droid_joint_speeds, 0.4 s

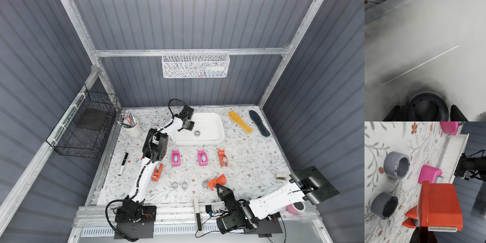R joints 107 71 20 -30 66 -19, 100 -115 82, 86 31 -41, 32 30 90, 9. L joints -28 145 122 -33 0 0, 544 15 23, 47 -25 -84, -47 -88 0, 53. Camera -121 66 886, 63 0 -77, -2 -100 -1

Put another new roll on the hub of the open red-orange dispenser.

[0.00, 0.00, 0.00, 0.00, 0.00, 0.00, 1.00, 0.00, 0.00, 0.00, 0.00, 0.00, 0.00, 0.43]
